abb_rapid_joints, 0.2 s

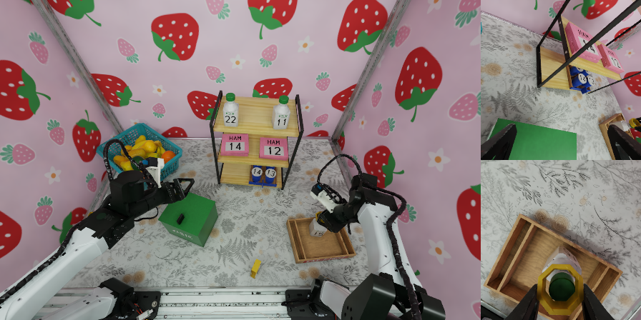R joints -23 71 55 -63 -17 -56, 231 -350 124, 28 19 -94, 57 -82 0, 40. L joints -22 60 44 -11 12 -33, 312 134 227, 72 -54 -44, -23 -79 57, 91. Camera -52 -59 791, 63 0 -77, -1 -100 0
T_ROB_R: MoveAbsJ [-22.9,71.0,54.5,-63.1,-16.7,-56.1], vmax, fine, tool0;
T_ROB_R: g_MoveTo 39.6;
T_ROB_L: MoveAbsJ [-22.3,60.4,44.1,-10.7,12.4,-32.9], vmax, fine, tool0;
T_ROB_L: g_MoveTo 91.2;

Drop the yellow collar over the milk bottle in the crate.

T_ROB_R: MoveAbsJ [-22.9,71.3,54.6,-62.8,-16.2,-55.9], vmax, fine, tool0;
T_ROB_R: g_MoveTo 0.0;
